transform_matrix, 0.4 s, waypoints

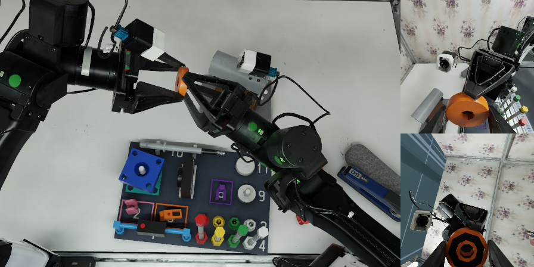R 266 -6 417, 50 80 33, 23 24 -94, 46. L 267 12 422, -2 -96 -29, -100 1 3, 46. Camera -23 -23 990, 34 0 -94, 1 -100 1
right matrix: 0.838 0.226 0.497 0.266 -0.543 0.242 0.804 -0.006 0.061 -0.944 0.325 0.417; gripper: 0.046
left matrix: 0.028 -0.999 -0.018 0.267 -0.286 0.009 -0.958 0.012 0.958 0.032 -0.286 0.422; gripper: 0.046

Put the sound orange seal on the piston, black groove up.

right matrix: 0.837 0.228 0.497 0.266 -0.544 0.243 0.803 -0.006 0.062 -0.943 0.327 0.417; gripper: 0.000
left matrix: 0.027 -1.000 -0.017 0.267 -0.286 0.008 -0.958 0.013 0.958 0.031 -0.286 0.422; gripper: 0.006
